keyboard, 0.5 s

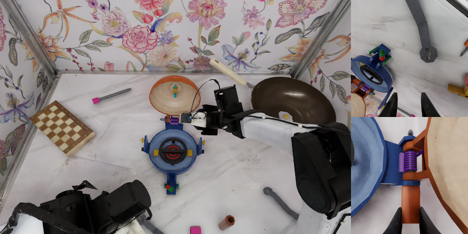R 80 637 437, -56 70 45, 4 -52 85, 24. L -100 591 132, 22 90 37, -80 39 -45, 33. Camera 696, 1 81 58, 100 -1 0

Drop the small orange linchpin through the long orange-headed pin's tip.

R> x24 L> a11 f17 s36 k5 e6 j8
